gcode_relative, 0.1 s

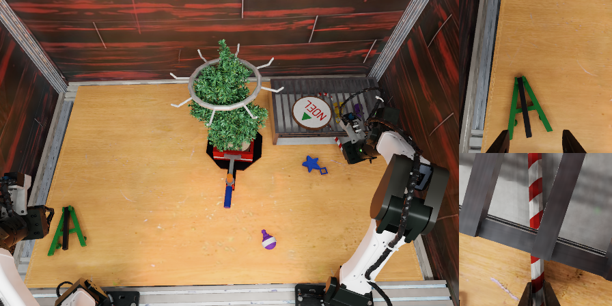R 430 -421 28, 35 14 -93, 32 -95 -2, 10. L 199 413 207, 57 5 -82, 7 -100 0, 42. Camera -20 -46 924, 46 0 -89, -2 -100 -2

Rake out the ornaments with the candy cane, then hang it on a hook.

T1 G91 G1 X-0.1 Y-7.6 Z-0.1 A0.0 B0.0 C0.0 S0.0
T2 G91 G1 X0.0 Y0.0 Z0.0 A0.0 B0.0 C0.0 S41.1
